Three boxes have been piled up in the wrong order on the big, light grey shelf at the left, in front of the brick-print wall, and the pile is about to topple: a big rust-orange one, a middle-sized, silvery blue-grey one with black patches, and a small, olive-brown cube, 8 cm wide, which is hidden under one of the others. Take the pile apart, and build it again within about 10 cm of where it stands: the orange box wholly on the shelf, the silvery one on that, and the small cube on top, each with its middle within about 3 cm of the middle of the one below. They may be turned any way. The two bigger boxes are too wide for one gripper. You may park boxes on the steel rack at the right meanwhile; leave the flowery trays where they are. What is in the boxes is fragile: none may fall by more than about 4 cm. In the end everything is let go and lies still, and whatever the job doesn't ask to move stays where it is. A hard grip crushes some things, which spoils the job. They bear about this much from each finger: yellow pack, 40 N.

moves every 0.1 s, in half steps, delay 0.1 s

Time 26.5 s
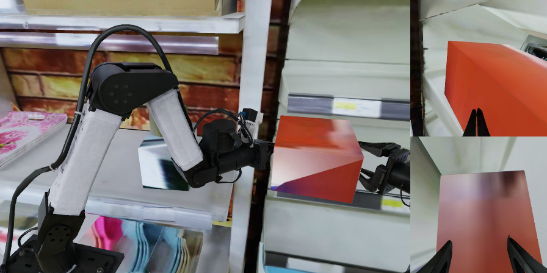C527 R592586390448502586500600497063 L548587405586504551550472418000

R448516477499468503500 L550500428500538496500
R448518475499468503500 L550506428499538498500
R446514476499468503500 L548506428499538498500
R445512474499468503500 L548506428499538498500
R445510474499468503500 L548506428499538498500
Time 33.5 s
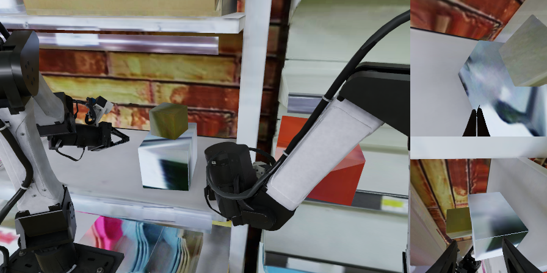C527 R504589389488517598503599483051 L442593424571538559570451447000

R470544550506484487500 L490508508500502500500
R469544561510476492500 L490510508
R468552563507474489500 L490512508500502500500
R480564565506466487500 L489516506497500499500
R483556568511460494500 L488516507
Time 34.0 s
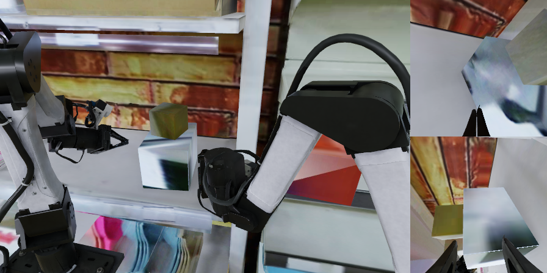C527 R499594399479511597504599490051 L441595425571539558570450448000

R490550557506464493500 L488514507
R503556552503466492500 L488514507498498501500
R510546550507466497500 L489512504
R512542543505474496500 L489510504
R519546533502484493500 L490514502496498501500
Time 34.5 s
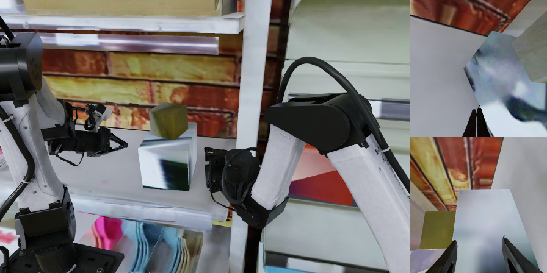C527 R502600412462504593503600497051 L440598425571541558570449450000

R518534525502490495500 L491516499
R517530521500494496500 L491516499496498501500
R512520515500498496500 L496510500498500501500
R500506506501498497500 L500504500
R494500500504496499500 L502500499500502500500
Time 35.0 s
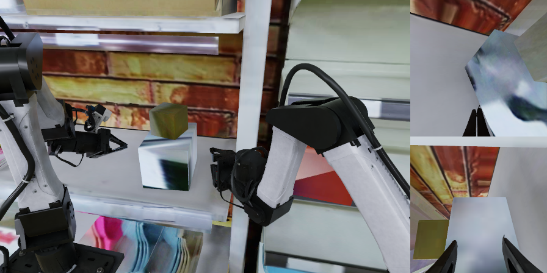C527 R505603416458503591503600499051 L440598425571541558570448451000

R494496500 L504498499502502499500
R492492501 L504494500503504501500
R492488501504498500500 L506492500
R492482501 L504488500506504500500
R489480500505498502500 L507486502508504499500
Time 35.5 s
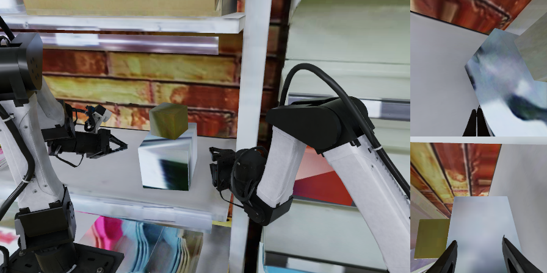C527 R504602416457502590503600499051 L440599425571541557570448451000

R489480500505498502500 L507486502506504500500
R491482499 L506488500504504500500
R492482501 L506488500504504499500
R494482500 L506488500504504499500
R494482500 L506488500504504500500
R494482500 L504488500504504500500
R494484500 L504488500504504500500
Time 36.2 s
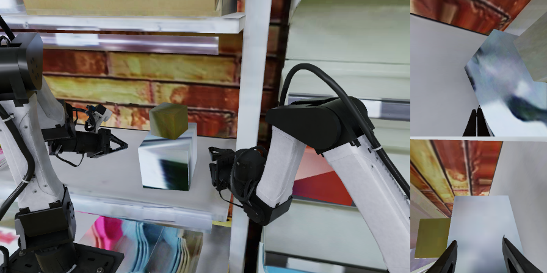C527 R504602416457502590503600499051 L440598425571541557570448451000

R494482500 L504486500506504500500
R494482500 L503486501506504500500
R494484500 L503486501506504500500
R494482500 L503486501506504500500
R494484500 L503486501506504500500
R494482500 L503486501506504500500
R494484500 L504486500506504500500
R494484500 L503488503
R494484500 L503492501
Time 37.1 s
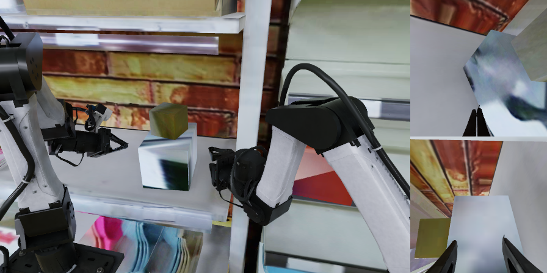C527 R504602416457502590503600499051 L441598425571540557569449449000

R494484500 L501496502
R494484500 L501496502
R494484500 L501496502
R496486500 L501496502
R498488501
R498488501
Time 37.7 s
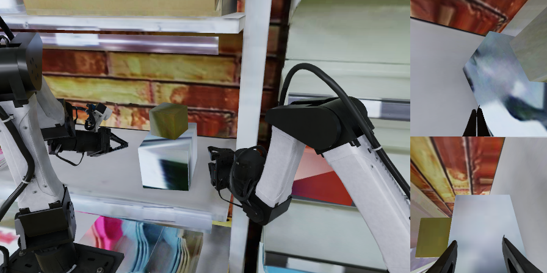C527 R503601416457501590503600500051 L441597425572540557569450448000

R498488501
R498488501
R498488501
R498488501
R498490501
R498492501
R499498498
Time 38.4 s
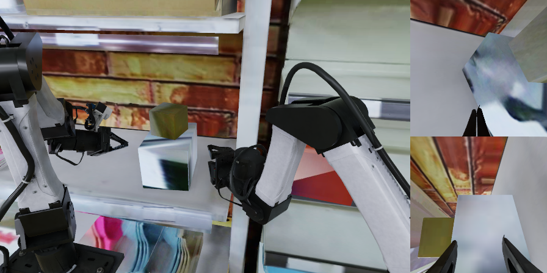C527 R503600416457500590502600501051 L441597425572539557569450448000

hold
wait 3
R483524513498498494500 L518520502489490498500
R469546525495498491500 L537540503478480498500
R471552524493498492500 L535548495473478495500
R466576523488498490500 L539562490471478496500
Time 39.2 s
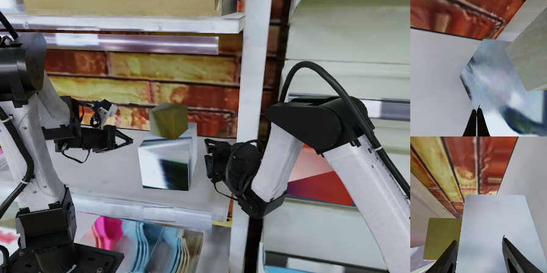C527 R500596419456496590501600505051 L445596427572539558569451447000

R464582529487498488500 L546558498480480499500
R458568518490496491500 L550548490484492497500
R460560502491494493500 L540546476480496497500
R451558482490486491500 L533536468483502496500
R438556472490480491500 L538526464486510492500
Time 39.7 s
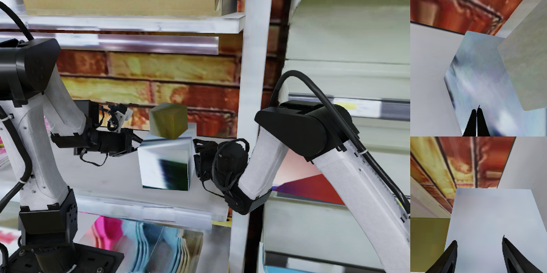C527 R492599423454497589502600504051 L456599427572538558569449448000

R426552462493472492500 L542522458488514490500
R413546450493466494500 L552516450489522487500
R416514453499466498500 L550498458493522488500
R420480458504468500500 L548482463497522486500
R419464456505468502500 L548464469501524487500
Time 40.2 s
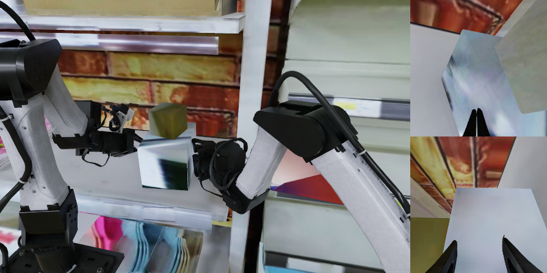C527 R491599424455497589502600504051 L457599427571539559570450449000

R421448455505468502500 L550446473503524486500
R423442454505468502500 L550438475505526485500
R425442454505468502500 L553432476507526485500
R427454453505468502500 L553440476506528483500
R426466451505466502500 L554454473506528483500
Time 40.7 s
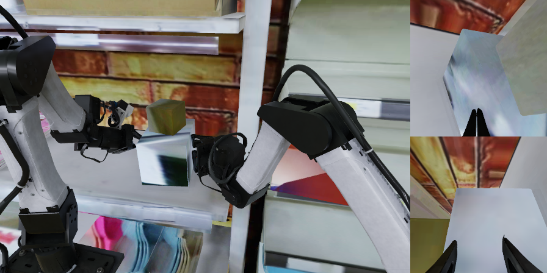C527 R491594424455498589502600504051 L456595427569540560571450451000

R426476451505468502500 L554462473504528483500
R426478451504468500500 L553464471504528483500
R426478451504468500500 L553464471504528483500
R426478451504468500500 L553464471504528483500
R426478451504466500500 L553464471504528483500
R426478451504466500500 L553464471504528483500
R423454450505466502500 L548448469506530483500
R419430449507466506500 L541432467511532483500
R407410447507466508500 L530410465517536483500
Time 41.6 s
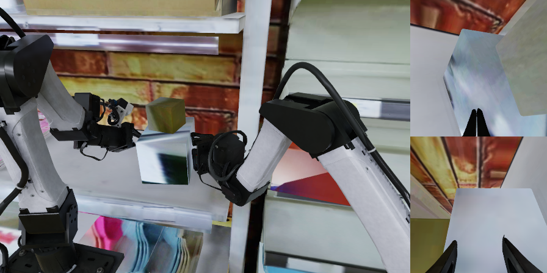C527 R490593424455499589503600503051 L456594427569541559571449452000

R396398445510466509500 L521396464524540484500
R380402443510468509500 L501400463529542485500
R392420447510470509500 L513416467529540485500
R389426444507472508500 L504422466531540486500
R397436447507474506500 L510432464525538486500
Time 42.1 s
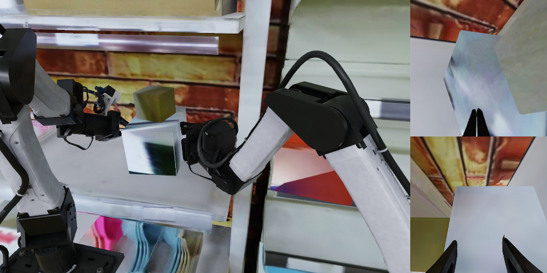C527 R482584421453498588502600503051 L448585425571539558570452447000

R383452444506474504500 L496436467526536484500
R374472443504474505500 L488440473529534485500
R367494441501474502500 L478448476526530484500
R360506440500474500500 L471462481527528486500
R356516437500474500500 L464474484525524488500
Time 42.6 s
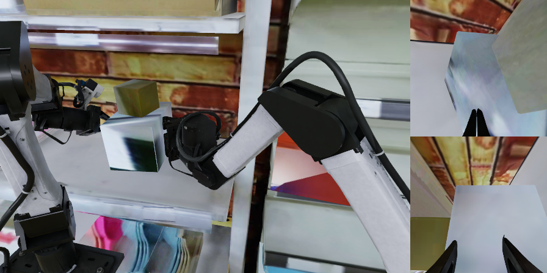C527 R469579418453497588502600504051 L435580423572539557569455443000

R363514436500474500500 L470476488525522488500
R366512435500474500500 L467478491526520490500
R367512437501474502500 L463484493522516492500
R370514438501474502500 L461492493522514492500
R370520438501476502500 L460504491517512494500
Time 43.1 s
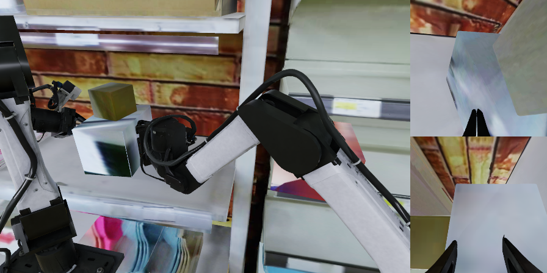C527 R455580414453498588503600504051 L421581420572542555569456442000

R372522437501476502500 L459514488509512496500
R374524438501476502500 L458522486506512498500
R373536437500476500500 L459536481499512496500
R371546435500476500500 L459548477493510492500
R386544436500476500500 L473546478491510493500
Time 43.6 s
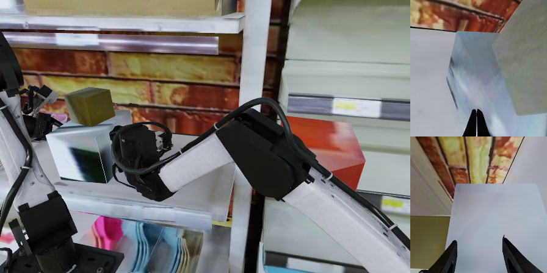C527 R440583410454498589503600504051 L406584417573542553568457441000

R397556436500474500500 L488556479488508490500
R405562440500472500500 L499562479484508487500
R417552444500472500500 L510552481484506485500
R426548445500470500500 L524556478482506481500
R433542446501470502500 L535554478482506481500
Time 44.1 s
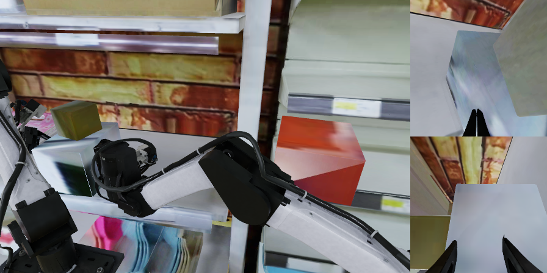C527 R431591408455498589504600504051 L397593415574543552568455442000

R435540447501470502500 L541554478481504479500
R437544447500468500500 L543552477480504482500
R439540446500468500500 L544544475480506482500
R438538444500468500500 L544538475480506482500
R438540444500468500500 L544538475478506481500
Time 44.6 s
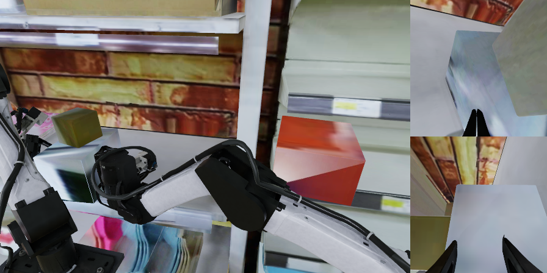C527 R431596408456499590504600503051 L397598414574543552567455441000

R438542444499468498500 L544538475478506482500
R438546444499468498500 L544540475478506482500
R438550444499468496500 L543542473478506482500
R438554444499468496500 L543544473478506482500
R438552442498468494500 L543544473477508483500
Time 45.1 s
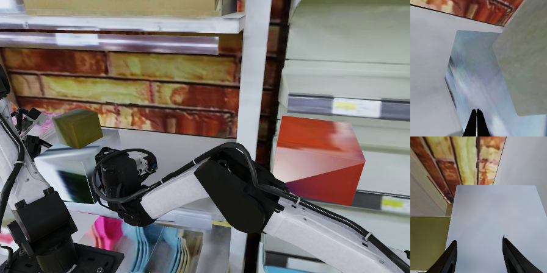C527 R431597408456498590503600504051 L397598414574543552567455442000

R438550442498466494500 L543544471477508483500
R438550442498466494500 L543544471477508483500
R438550442498466494500 L543544471477508483500
R438550442498466494500 L543544471477508483500
R438550442498466494500 L543544471477508483500
R438550442498466494500 L543544471477508483500
R438550442498466494500 L543544471477508483500
R461540459496476495500 L529532481482504486500
R484530476494486496500 L514520491487502488500
R490526480494488496500 L511516494489500489500
R510528492494496496500 L497516499492498490500
R527524505494504496500 L484514502497496493500
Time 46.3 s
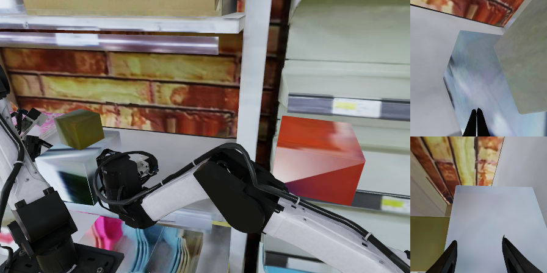C527 R432598408456498590503600503051 L397598414574542552567454442000

R534524500494504496500 L474518504495496493500
R538520499494506496500 L470522505495498493500
R550512485496506500500 L464510494489490493500
R558506474496506501500 L460496485485482495500
R574504470493506498508 L469472469481476496500
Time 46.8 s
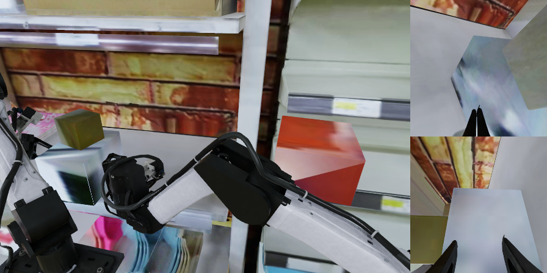C527 R437600405456500590505600503051 L392598416574541553568453444000

R583500471489508498508 L480450458481472501500
R584496475487508500505 L491436454482472504500
R588490479487510500500 L513446448482476503500
R592494482485512499500 L530464444480480499500
R599496486484514497500 L539476440481482496500
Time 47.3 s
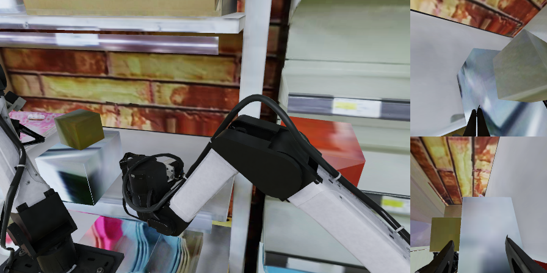C527 R451596398457505590506600498059 L389584410562547563578454457000

R579500494487512500500 L529488453483486496500
R580504491487512499500 L541498455485490495500
R591512491485512495500 L556506451486494492500
R605510488483514494500 L571506445487496494500
R585508498486514497500 L554506456490496495500
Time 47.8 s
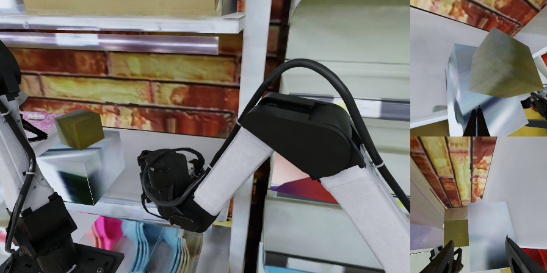C527 R464592392458511590507599491059 L398578402558550565581454463000

R584504496486514497500 L560510460488496492500
R588512490485512495500 L571516461487498488500
R601512485483512494500 L585516459486498486500
R581510493488512496500 L567512468489498487500
R577510490486510497500 L570514476487498483500
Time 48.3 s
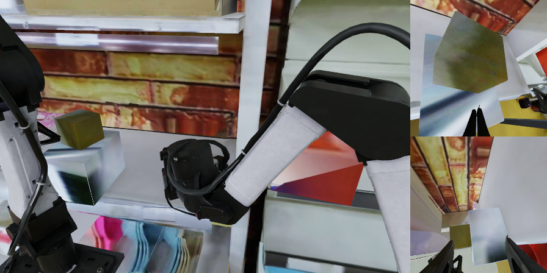C527 R478587387461517591508598485059 L410576395557550565581454464000

R584516483483508494500 L579516477483498479500
R595516479483508494500 L592516478482498475500
R572510488487508499500 L569512485485494478500
R572514486486506497500 L568516487483494477500
R581522482482506492500 L575522489480494475500
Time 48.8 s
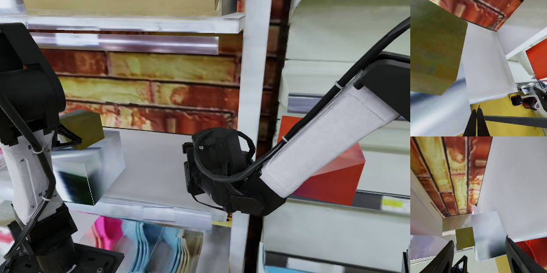C527 R491582382463524590509597478059 L426577392561550561578449463000

R596518477480508493500 L591526485476496475500
R573512485486508497500 L570522487475494473500
R573514483486506497500 L562528489472492476500
R582526480482504492500 L561538496475492484500
R596524477480504493500 L571544495475494490500
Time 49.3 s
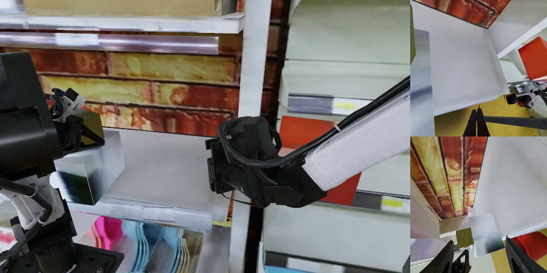C527 R504579378465531588512595472059 L439577392565548558575447460000

R573518485484504497500 L550546490470488490500
R571520484483500496500 L543550495469486490500
R578532479479498491500 L546552504474488495500
R591528474479498491500 L554550507480492499500
R566522482485498493500 L534550504478488498500
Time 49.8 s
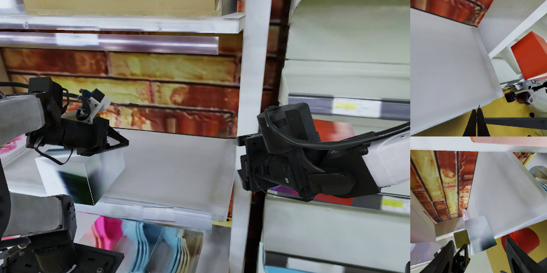C527 R519576373465538585514592464059 L454578393569546555572448453000

R563526480486494490500 L537554507478486500500
R571534478482492487500 L549552511485490501500
R584528473481492488500 L562552511486494503500
R555526481486492492500 L532554511482488503500
R547524482487490494500 L533552513484488504500
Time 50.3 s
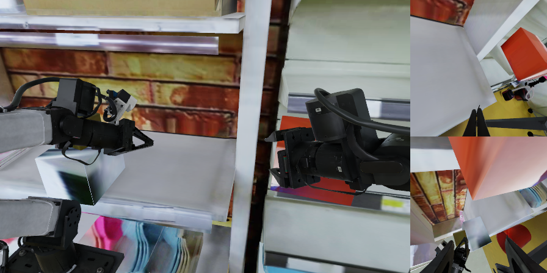C527 R535572369463543583515590460059 L468579394574543551567449446000

R555530481484490491500 L546550515488492502500
R567524479484490491500 L565546514491498504500
R546518485489490493500 L538550511487492505500
R536514488490490497500 L537546514489492504500
R541510489491490499500 L549532518496496501500
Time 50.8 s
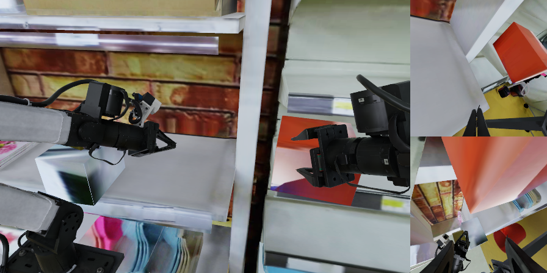C527 R547571366462547580517588457059 L481581395578542546563448442000

R553504488491492499500 L565532518496500501500
R535498491496490500500 L544530515494496502500
R529496493498488501500 L546520521496496500500
R538502492496490501500 L559508527501498497500
R550506490494492502500 L574510527500500496500
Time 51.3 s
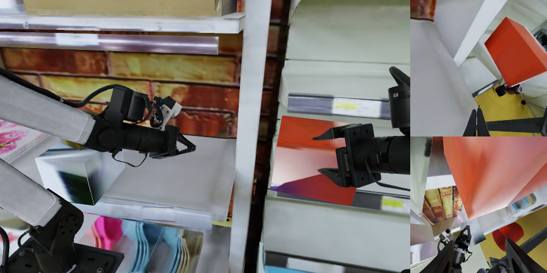C527 R559571364462548579517588455059 L496584397583539540556448435000

R529502491496490501500 L548514520
R529498493501488504500 L548518520497496499500
R544500492502492506500 L560514524499498498500
R552504491502494506500 L565516525499500498500
R553508493502494510500 L558522523497498499500
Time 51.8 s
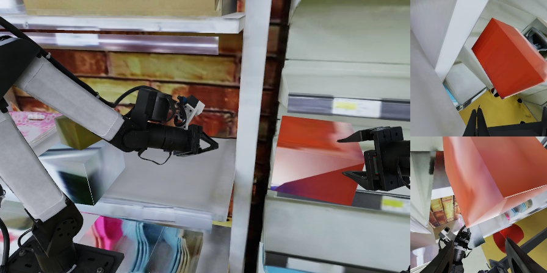C527 R571571362464546581515589456059 L511584398587535535549448430000

R560512494501496515500 L553522523497496499500
R562514496503500518500 L553522523497496499500
R560524505504502522500 L545524522
R557532515505506526500 L536524523497494499500
R551544517502508529500 L530524523496494501500
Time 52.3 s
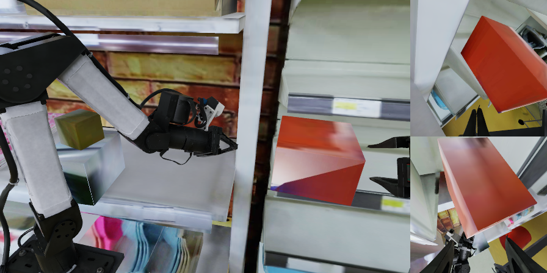C527 R585573362466542584506590457059 L521585400589533531545447428000

R546562521498510535500 L527524522496494501500
R544572526497512537500 L527522520496494501500
R545574528494514541500 L526524518496494501500
R539578530494514541500 L527526520496492501500
R534572532496512536500 L524526519496492501500
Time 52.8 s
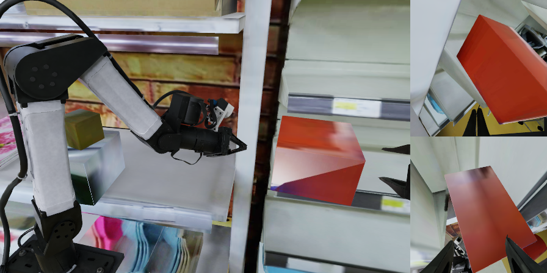C527 R599581372469530590497594467059 L528587402590532529542447427000

R522568524494510534500 L518526519496492501500
R513562517492506529500 L510526520496490501500
R511556513494504519500 L508528521496490501500
R501548504492502518500 L504526518495490504500
R492522501494498513500 L507498512502494499500
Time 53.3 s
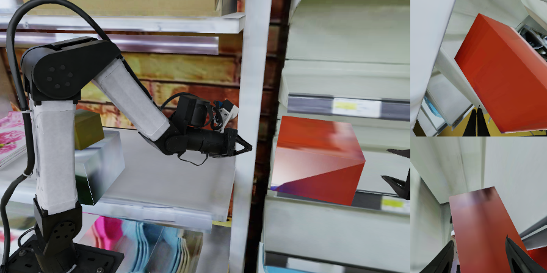C527 R605585378472523593493596474059 L531589403590531529542447427000

R489490504502496506500 L509468507509498495500
R491488504503496503500 L507474506507496495500
R494494502 L503480507507496497500
R498506501497498508500 L500486506506494498500
R498508501497500508500 L499488509506494498500
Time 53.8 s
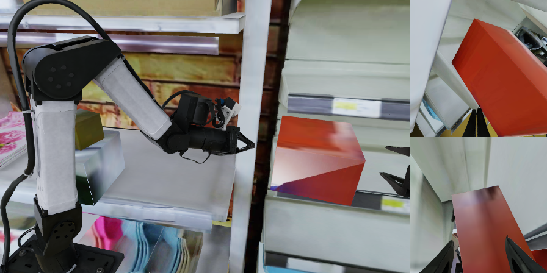C527 R604583379471521593495597476059 L532587403591530529541447425000

R498508501497500508500 L499488509504494499500
R498508501497500508500 L497490510504494499500
R500510500495500508500 L497488510504494499500
R500510500495500508500 L499490509504494499500
R500510500497500508500 L497488510504494499500
R500510500497500508500 L497490510504494499500
R500510500495500508500 L497490510504494499500
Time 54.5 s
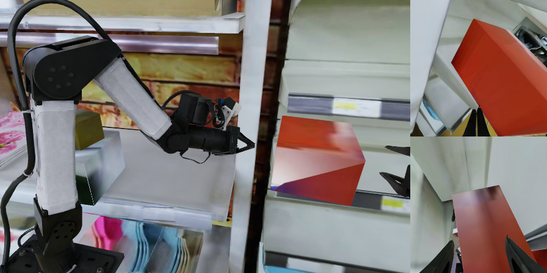C527 R604583379470521593495597477059 L532586403591530528540447425000

R499512498495500508500 L499490509504494499500
R500510500495500508500 L497490510504494499500
R500510500495500508500 L497490510504494499500
R500510500495500508500 L499490509504494499500
R500510500495500508500 L497490510504494499500
R500510500495500508500 L497490510504494499500
R500508500497500508500 L497490510504494499500
R500508500497500508500 L497490510504494499500
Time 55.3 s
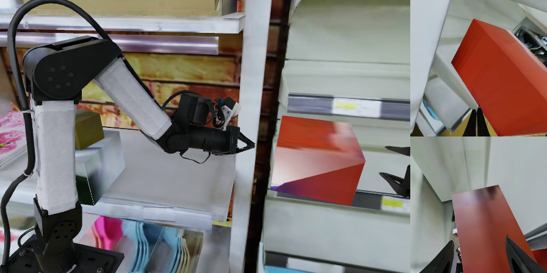C527 R604583379470521593494597476059 L532586403591530528540447425000

R500508500 L499490509504494499500
R500508500 L499490509504494499500
R502508499 L498492507504496499500
R502508499 L498494507
R502508499 L498494507
R503508501 L500494506
R493530515490508508500 L523512515501492504500
R483552530481516512500 L544528526500488511500
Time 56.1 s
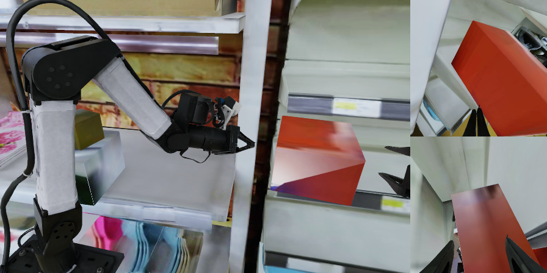C527 R603583379469521593492597475059 L533585404591529529540448425000

R485556527479520512500 L544538526499488513500
R478556527481518512500 L546558521494490517500
R468550535485512506500 L556556517493492515500
R458540524489504504500 L555540505495498510500
R460530507493498505500 L543534488496502506500
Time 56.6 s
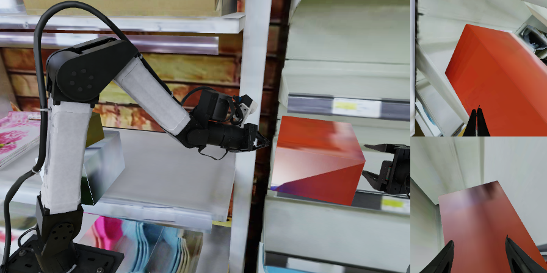C527 R596587387469525592490595471059 L544586406589533530544450425000

R457518493498492505500 L534528472493508503500
R446518486497484508500 L538526458492514501500
R433516482497476510500 L537522452491518499500
R421512478497468510500 L545516438490524497500
R427494483503468507500 L545488443495522493500
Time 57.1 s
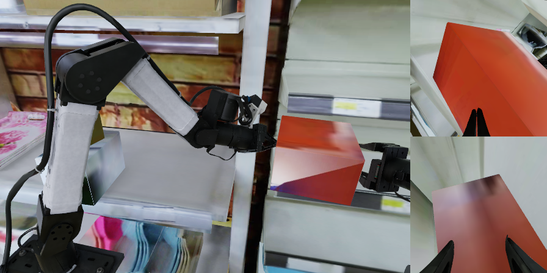C527 R592587389469524592490595472059 L548586404590532529542451424000

R433476487508468503500 L544460447498522488500
R434458489510466503500 L543438445501522485500
R435440492513466501500 L543416443502524482500
R437434496515464501500 L542410441501524480500
R438432495517466500500 L541404440501526480500
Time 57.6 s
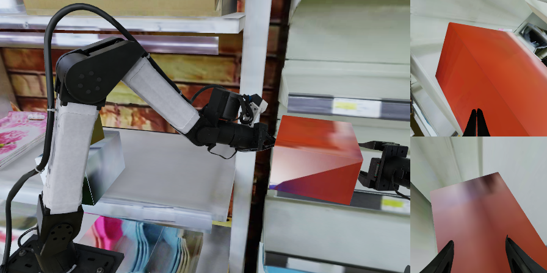C527 R592586389469526592489595469059 L548585405589534530544451425000

R438440495517466500500 L542410437503526480500
R438450494515466501500 L542418437503526480500
R438460494513466501500 L541426438501526480500
R437462492513466501500 L542430437501526480500
R438462494515466501500 L542428437501526480500
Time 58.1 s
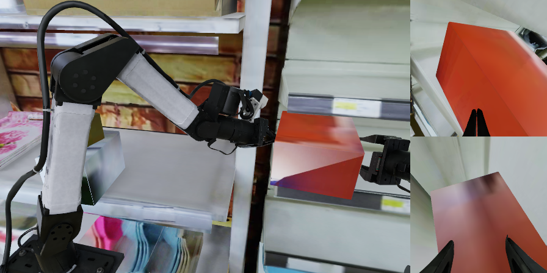C527 R592583389469525592489595470059 L548583405589534531545451425000

R438462494515466501500 L542428437501526480500
R439462491515466501500 L542428437501526480500
R439462491513466501500 L542428437501526480500
R427460483514464503500 L533428423497530482500
R417458472514462503500 L524428410494534483500
R404460461514464503500 L506426404493530481500
R392472453509464507500 L490434399491528482500
R380490449504466509500 L468454399489524487500
